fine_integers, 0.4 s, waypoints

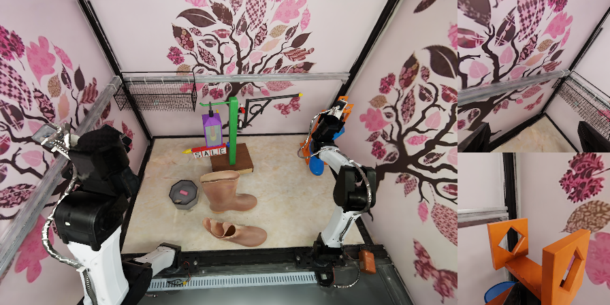R 533 -464 369, 67 -72 16, -73 -68 0, 20. L 173 406 584, 69 71 -11, 70 -62 37, 88. Camera -137 84 911, 64 -3 -77, -4 -100 0
53348,-46411,36939,15763,-6843,18419,1975,17269,40623,58420,-17916,-11974,-18835,8770

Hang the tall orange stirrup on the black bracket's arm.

55285,-43414,38850,18493,-4112,20470,0,17277,40613,58415,-17923,-11975,-18838,8790
